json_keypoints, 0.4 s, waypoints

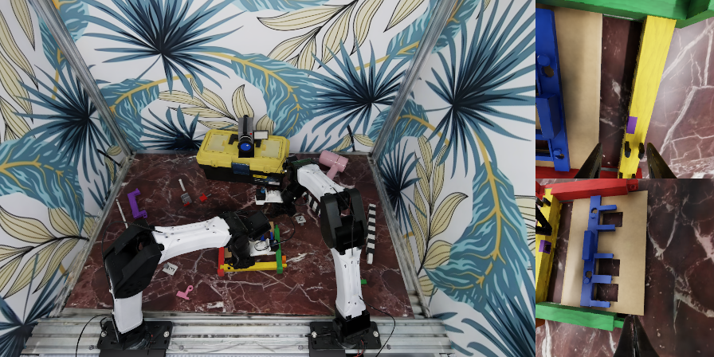R 370 -96 73, -22 51 -84, 98 15 -16, 0. L 212 -3 48, 3 -8 -100, -98 -19 -1, 38. Camera -109 -63 898, 62 -1 -79, 0 -100 2
{"right": {"points": [396.3, -157.1, 173.7, 360.6, -97.9, 75.1, 380.1, -94.9, 71.9]}, "left": {"points": [209.1, 6.7, 167.4, 183.6, -8.2, 47.4, 241.0, 2.7, 48.1]}}

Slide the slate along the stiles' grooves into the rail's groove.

{"right": {"points": [410.1, -85.6, 168.3, 376.1, -60.0, 55.6, 396.1, -58.8, 51.7]}, "left": {"points": [201.5, 2.2, 173.9, 174.7, -16.4, 54.8, 232.7, -13.3, 55.4]}}
